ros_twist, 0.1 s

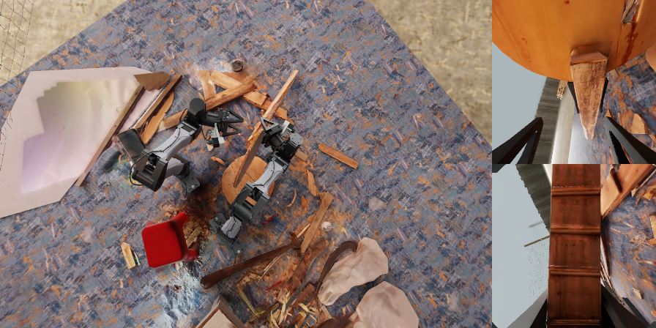R 403 112 172, 3 98 -18, -35 -16 -92, 53. L 310 146 231, 67 -74 -8, -24 -12 -96, 84. Camera 124 -163 1418, 10 14 -99, 81 -59 0

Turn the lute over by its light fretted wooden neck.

right_twist: {linear: {x: -0.006, y: -0.005, z: -0.008}, angular: {x: 0.02, y: 0.03, z: 0.00}}
right_gripper: {position: 0.012}
left_twist: {linear: {x: 0.000, y: 0.000, z: 0.000}, angular: {x: 0.03, y: 0.00, z: -0.02}}
left_gripper: {position: 0.083}
